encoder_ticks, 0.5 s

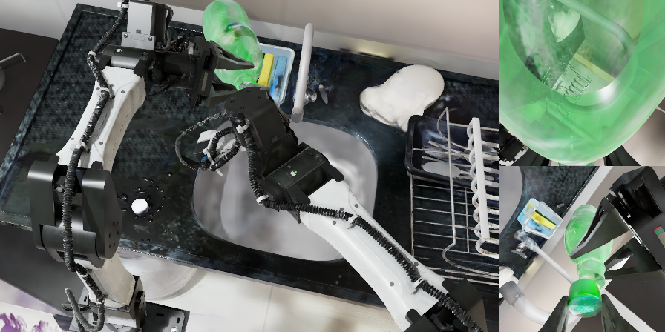R joints 50 89 80 -24 26 -104, 353 70 297, 83 29 -48, 23 61 76, 31. L joints 4 98 84 -39 66 -68, 403 101 271, 29 -90 -33, 55 -12 83, 45. Camera -94 -20 1029, 40 9 -91, 22 -98 0
2613,3059,2964,1779,2349,861,31,2090,3168,2998,1603,2800,1279,45

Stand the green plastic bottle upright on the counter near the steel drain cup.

2602,3094,2979,1815,2320,840,0,2090,3168,2998,1602,2798,1279,0
